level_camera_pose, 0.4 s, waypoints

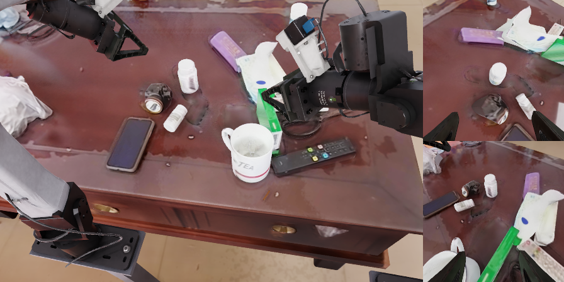R 88 396 392, -62 50 60, 73 9 68, 61. L -198 373 535, 63 70 33, 53 -7 -85, 83. Camera 554, -7 81 58, 100 9 0
R522599348438550560573509568061 L451593384563570533553493415083

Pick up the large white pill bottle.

R526600353415529543546504589079 L462604390579559514519498402078
